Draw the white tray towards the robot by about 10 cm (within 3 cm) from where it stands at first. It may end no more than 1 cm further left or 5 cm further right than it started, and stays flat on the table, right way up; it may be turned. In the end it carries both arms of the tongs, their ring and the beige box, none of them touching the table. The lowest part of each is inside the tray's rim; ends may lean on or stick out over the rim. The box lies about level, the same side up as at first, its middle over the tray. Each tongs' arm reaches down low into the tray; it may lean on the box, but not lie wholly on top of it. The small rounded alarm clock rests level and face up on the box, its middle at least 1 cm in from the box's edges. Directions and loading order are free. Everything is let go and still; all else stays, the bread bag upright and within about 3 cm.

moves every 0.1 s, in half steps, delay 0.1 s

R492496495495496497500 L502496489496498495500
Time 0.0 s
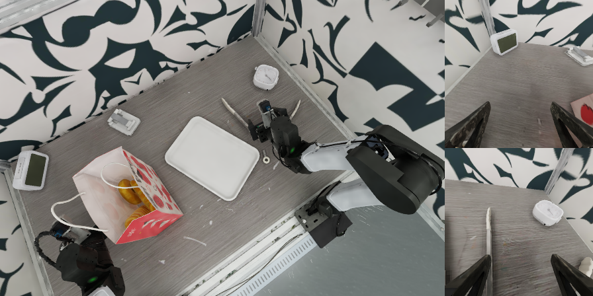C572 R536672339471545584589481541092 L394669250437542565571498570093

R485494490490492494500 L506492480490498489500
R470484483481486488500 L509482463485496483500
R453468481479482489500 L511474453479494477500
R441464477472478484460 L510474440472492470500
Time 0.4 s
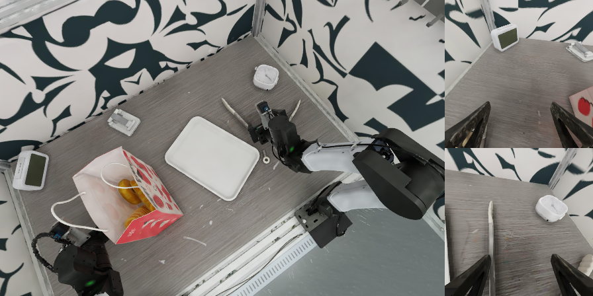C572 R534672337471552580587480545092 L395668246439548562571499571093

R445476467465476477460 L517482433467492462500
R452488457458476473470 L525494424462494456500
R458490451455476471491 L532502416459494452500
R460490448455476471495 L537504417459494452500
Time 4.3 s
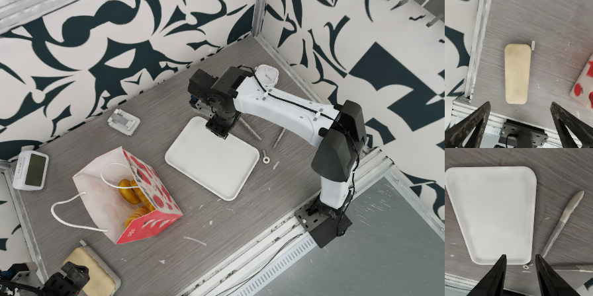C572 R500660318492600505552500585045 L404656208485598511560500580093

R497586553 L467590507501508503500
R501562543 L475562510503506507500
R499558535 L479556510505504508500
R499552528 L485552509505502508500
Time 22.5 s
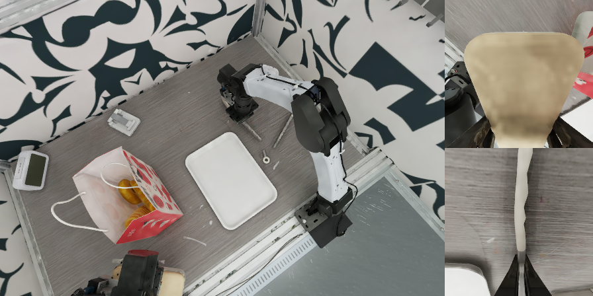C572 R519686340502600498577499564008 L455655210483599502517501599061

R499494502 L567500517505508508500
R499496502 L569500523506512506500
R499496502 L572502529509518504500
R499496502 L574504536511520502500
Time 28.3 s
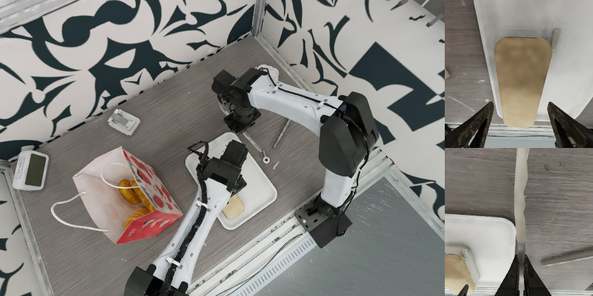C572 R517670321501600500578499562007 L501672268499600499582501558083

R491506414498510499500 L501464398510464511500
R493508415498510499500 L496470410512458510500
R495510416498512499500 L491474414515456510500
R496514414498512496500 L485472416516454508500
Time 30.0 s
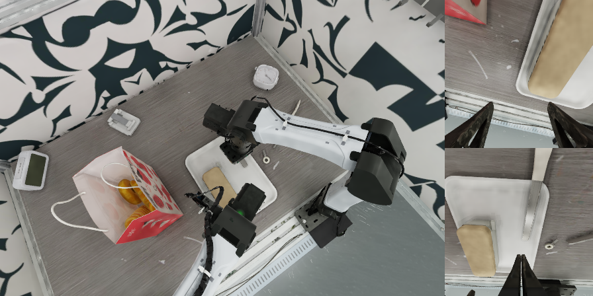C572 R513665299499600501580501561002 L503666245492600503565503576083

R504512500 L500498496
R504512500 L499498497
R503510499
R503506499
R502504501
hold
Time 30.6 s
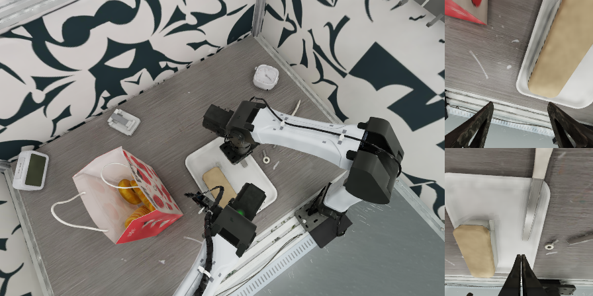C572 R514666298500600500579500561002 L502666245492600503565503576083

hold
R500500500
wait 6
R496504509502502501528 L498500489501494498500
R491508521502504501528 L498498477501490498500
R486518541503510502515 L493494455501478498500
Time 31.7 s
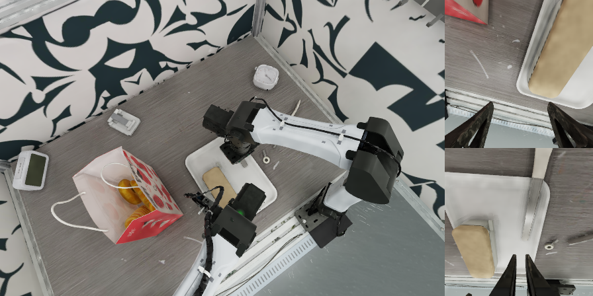C572 R514666299500600500579500561022 L502666245491600502564504577083

R480522556507514504500 L491486437502470497500
R474522578509518508500 L477474428506462494500
R465518592511520512500 L465470425506456494500
R463528588513518513500 L448472429503452495500
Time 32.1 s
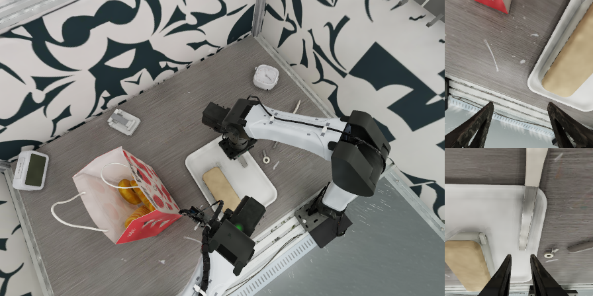C572 R513672305502600500582498557030 L500665236491600502553503584083

R466538578512516510500 L442476432500454496500
R475554553511512509500 L433480438498456496500
R479564536509510508500 L425482442498458496500
R484544525506508509500 L418484450498460496500
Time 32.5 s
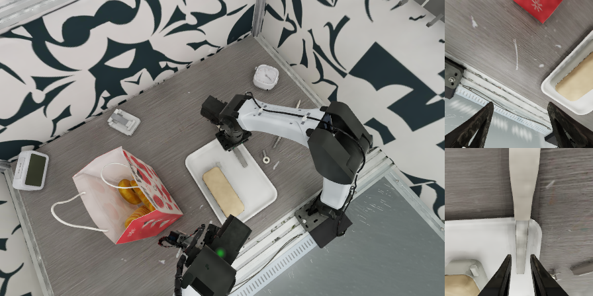C572 R510681313500600504585498552030 L492661227493600502535500594083

R491524518506506506500 L417484452497462498500
R489504517505506508500 L444490462497476498500
R492496516504506505500 L449494465496480500500
R497496512502506504500 L452498467496482500500
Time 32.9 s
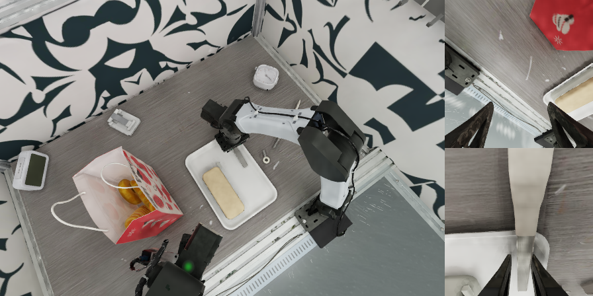C572 R508685314499600505585498552030 L481657223494600502518499598083

R498496511502506504500 L447498468496482500500
R498496511501506503500 L462496473497488498500
R499496509 L468498475497492498500
R500496504 L473502476495494497500
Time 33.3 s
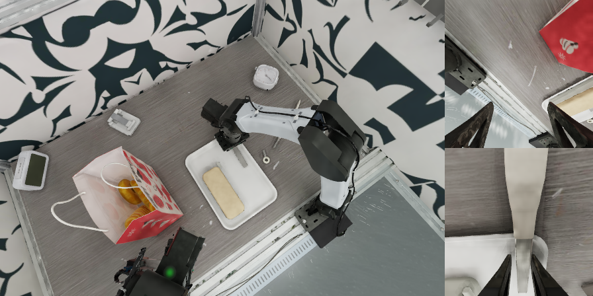C572 R508685315498600506586499550030 L474656220494600502508499600083

R497498501 L470502476496494500500
R496498500 L475502477
R496496500 L478502479497498498500
R496496500 L478502479
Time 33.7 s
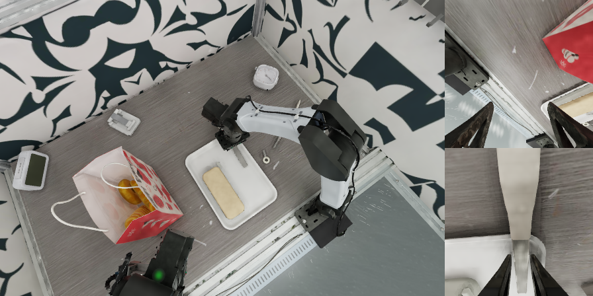C572 R509685316498600506587499549030 L470655219495600501503499600083

R496498500 L480502480497498498500
R497498501 L481502481497498498500
R498498499500500500481 L487504482
R499500497500500500481 L492506483
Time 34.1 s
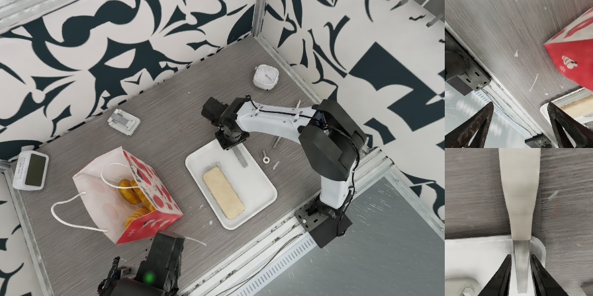C572 R508685316497600506587499549026 L467655218495600501500499600083

R499500497500500500489 L496506483
R499500497500500500491 L497506486
R499500497500498500491 L497506486
R501500498500500500491 L499506487
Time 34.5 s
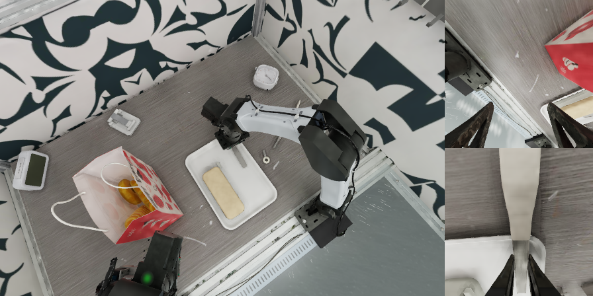C572 R508685316497600506587499549020 L467655217495600500500500600083

L498504489
L499502494
hold
hold
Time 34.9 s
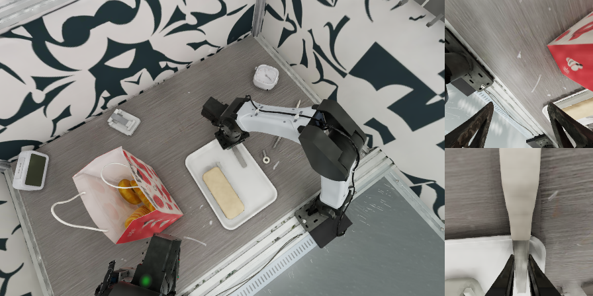C572 R508685316497600506587499549020 L467655216496600499501501600083

hold
R502486494498500499490
R503470488495500497490
R507464471493498496490
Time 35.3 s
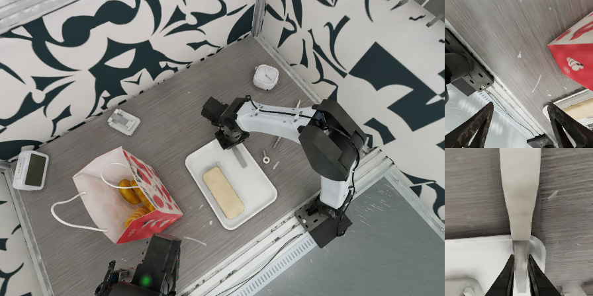C572 R508685316498600506587499549020 L467655216496600499501501600083

R509460456492498497490
R513466435494496498490
R516470420496494500490
R524480411496494500490
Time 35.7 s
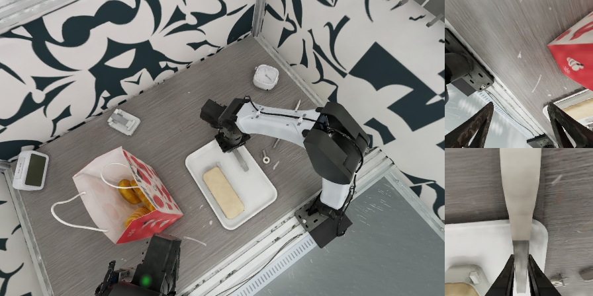C572 R509682310500600503586498550020 L467655216496600499501501600083

R526486412496496500490
R525490416496496500490
R519488422
R510490447
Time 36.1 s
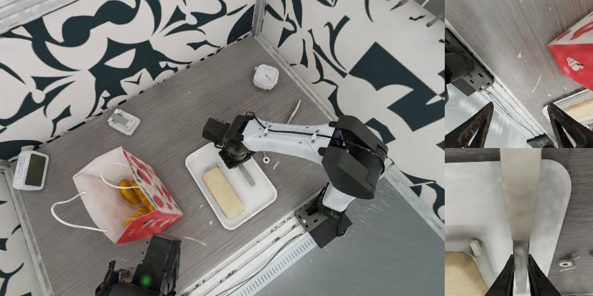C572 R513680296502600501584498554020 L467655216496600499501501600083

R510492452499500502490
R511496457499500502490
R513498454497498501490
R508496465
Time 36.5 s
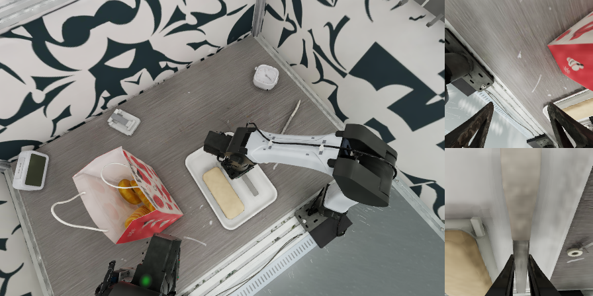C572 R515680288503600500584497555020 L467655216496600499501501600083

R503504481
R504512491
R504516491
R501516491
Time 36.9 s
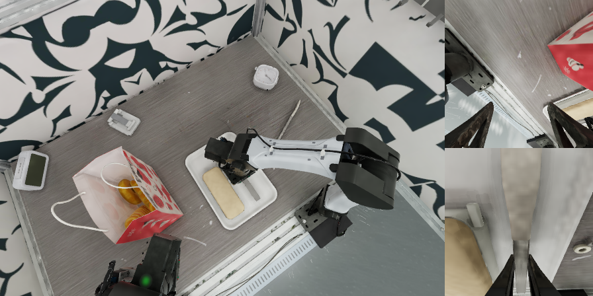C572 R516682286503600499583498555020 L467655216496600499501501600083

R498516492
R498518492
R500520493
R503520492
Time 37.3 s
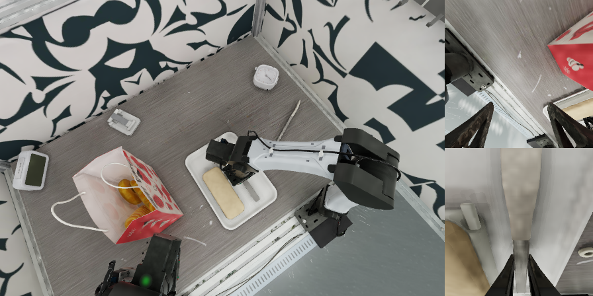C572 R516684285502600500584499555020 L467655216496600499501501600083

R503516492
R503514492
R503512492
R504510493
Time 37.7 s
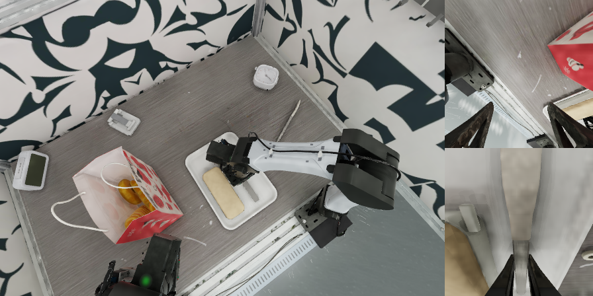C572 R516685285501600500584499555020 L467655216496600499501501600083

R507510493
R507510493
R506510494
R503506495
hold
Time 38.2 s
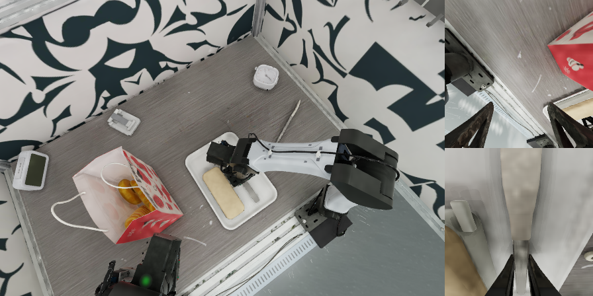C572 R516686285502600500583499555020 L467655216496600499501501600083

hold
hold
hold
R500500500500500500514
R500498500500500500514
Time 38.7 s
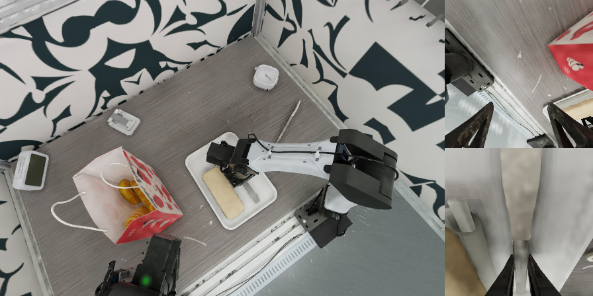C572 R516686284502600499583499555021 L467655216496600499501501600083

R500482500500500500511
R500464500
R505430503500504500500
R505396508501508503500
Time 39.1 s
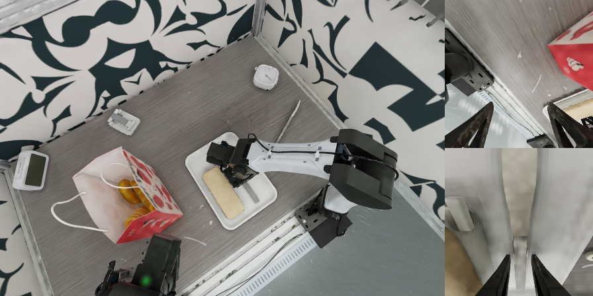C572 R517685284503600499583498555033 L467655216496600499501501600083

R519392519501522506500
R539408528502536504500
R564442534499546497513
R569462537498552496513
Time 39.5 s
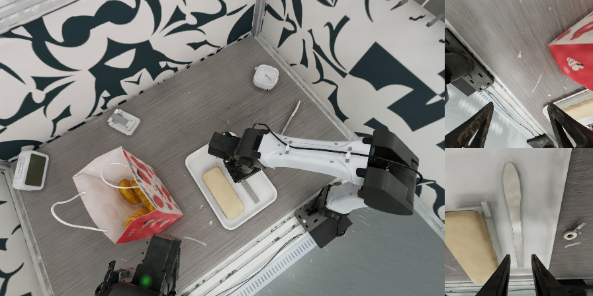C572 R518672287500600500588500547036 L467655216496600499501501600083

R567474536499552497508
R568478534499552497500
R548482521499538497500
R542482520500534500500
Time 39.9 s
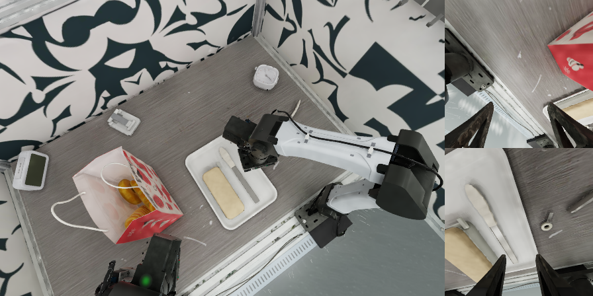C572 R527669293501600499597499523046 L467655216496600499501501600083

R540484519500532500500
R544484521500534500500
R532484516500524500500
R527486510500520500500
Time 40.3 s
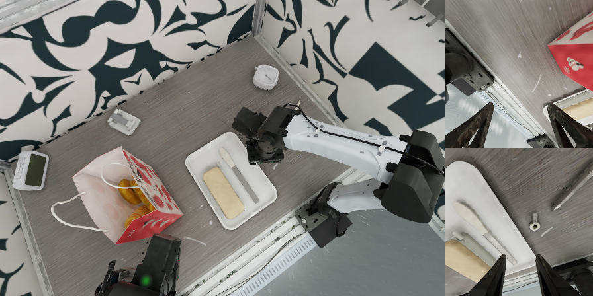C572 R532668296501600499600499507046 L467655216496600499501501600083

R526486507500518500500
R528486508500520500500
R528486511500518500500
R527486510500518500500
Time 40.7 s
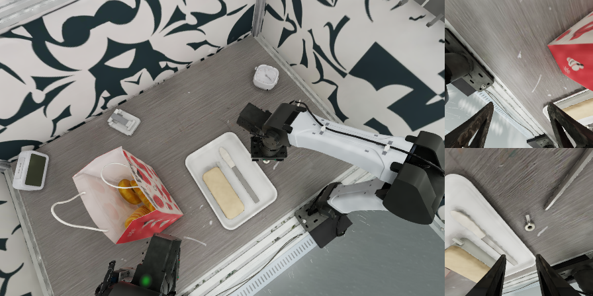C572 R535667298501600499600499499046 L467655216496600499501501600083

R527488510500518500500
R525488506500516500500
R519488503500510500500
R514488500500506500500
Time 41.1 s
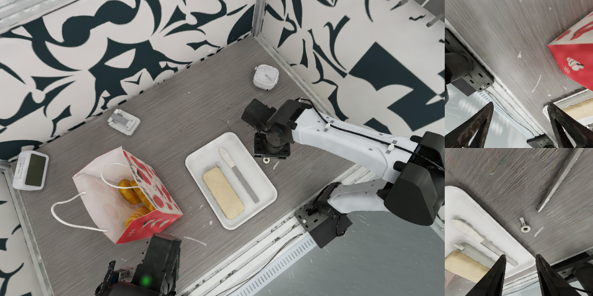C572 R537667299501600499600499492046 L467655216496600499501501600083

R512490500
R512490500
R512490500
R512490500
R510492499
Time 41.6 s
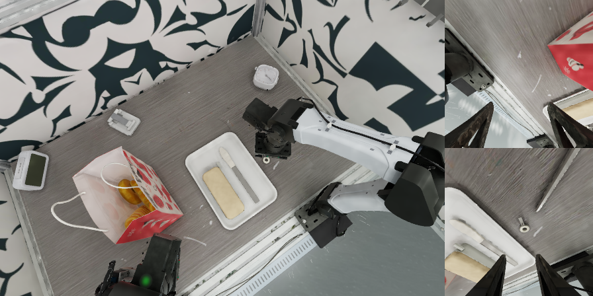C572 R538666299501600499600499491046 L467655216496600499501501600083

R506496499
hold
hold
hold
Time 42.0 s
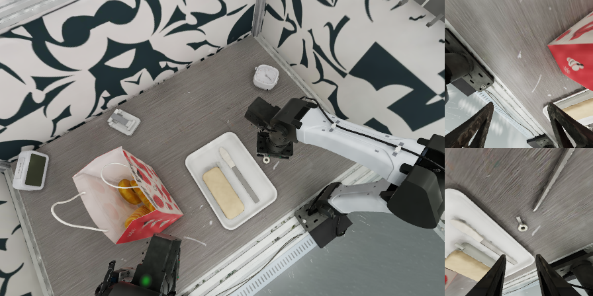C572 R539665299501600499599499490046 L467655216496600499501501600083

hold
R503510502501498498500
R504520505501494498500
R507540507502490501500
R506554513503484502500
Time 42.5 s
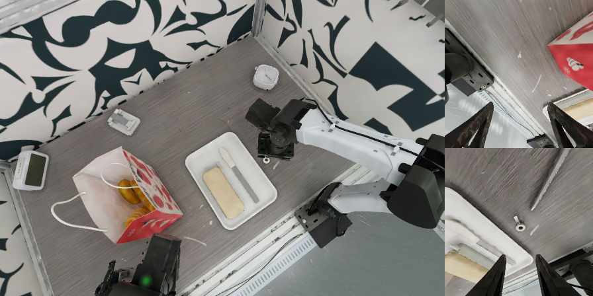C572 R540667298502600497599498490046 L467655216496600499501501600083

R499564516503484502500
R491560518505484503500
R485556519505488503500
R486540517507490504500
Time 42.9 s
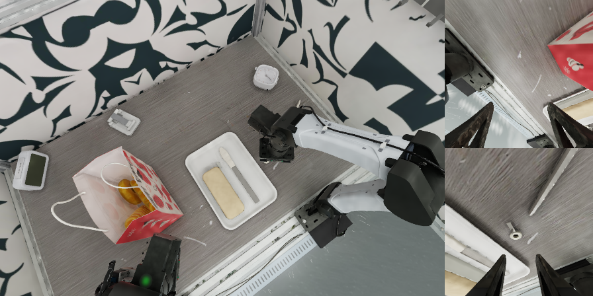C572 R543676298503600496600497494046 L467655216496600499501501600083

R486534517507492504500
R488530516505494503500
R489532514503494502500
R492530512503494502500
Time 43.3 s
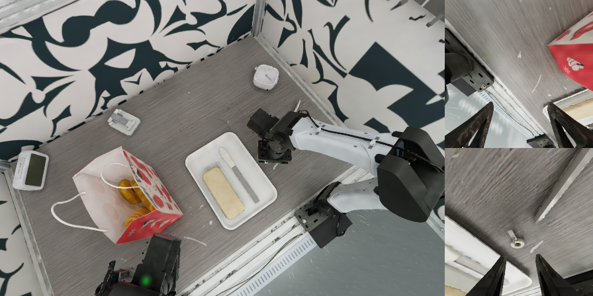C572 R542681299502600498600498496046 L467655216496600499501501600083

R492528512503494502500
R492526509
R492526509
R492524509
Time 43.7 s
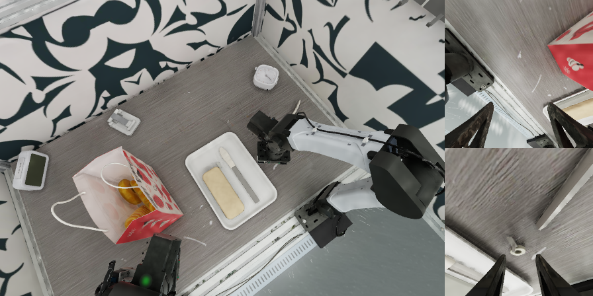C572 R542684299501600498600499496046 L467655216496600499501501600083

R493518507
R493514507
R494510506
R494510506
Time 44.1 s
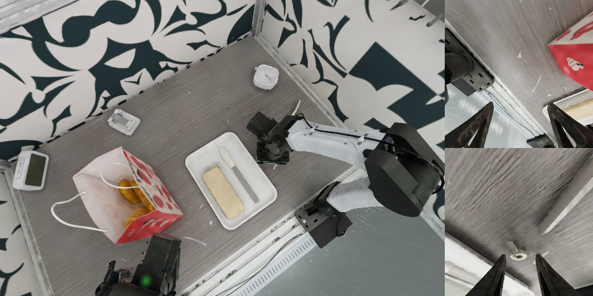C572 R542685299501600499600499496046 L467655216496600499501501600083

R496510507
R497510505
R497508505
R498504503
